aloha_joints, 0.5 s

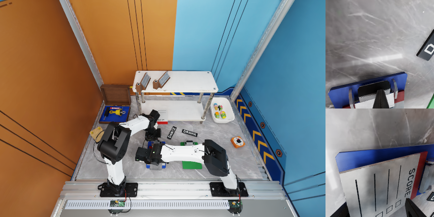R joints 76 121 95 -56 19 -14, 154 102 45, 33 3 -94, 94 -2 33, 69. L joints -27 105 68 -47 16 -28, 286 101 34, -2 -29 -96, -1 -96 29, 0. Camera -143 75 863, 65 -1 -76, -1 -100 1
[-0.479, 1.837, 1.194, -0.812, 0.271, -0.489, 0.00, 1.332, 2.118, 1.658, -0.984, 0.326, -0.239, 0.72]

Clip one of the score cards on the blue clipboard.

[-0.472, 1.855, 1.175, -0.789, 0.273, -0.478, 0.00, 1.315, 2.163, 1.689, -1.013, 0.232, -0.265, 0.73]
